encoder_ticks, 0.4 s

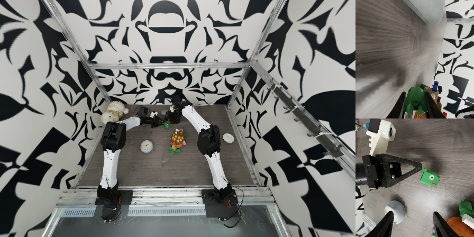R joints 27 135 130 -62 -24 33, 456 6 134, 14 53 -84, 4 -85 -53, 54. L joints -12 139 100 -11 56 -46, 510 57 47, 17 -87 -46, 14 -44 89, 23. Camera -54 -57 801, 63 -1 -78, -1 -100 1
2355,3581,3527,1347,1780,2419,54,1914,3627,3186,1923,2680,1521,23

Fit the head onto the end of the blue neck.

2375,3586,3545,1346,1836,2677,55,1922,3595,3124,2098,2716,1677,0
